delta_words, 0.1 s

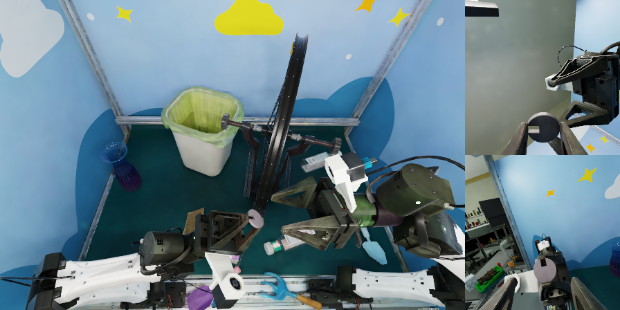R 94 339 152, -99 -9 -8, -10 24 97, 57. L 42 361 143, 63 -78 2, 77 63 9, 31. Camera 870, 3 79 62, 100 -3 0

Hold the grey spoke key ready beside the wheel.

R left 5 down 1 away 2 cw 1 close 1 L left 17 up 17 away 2 tipnear 1 ccw 1 tipright 4 close 5
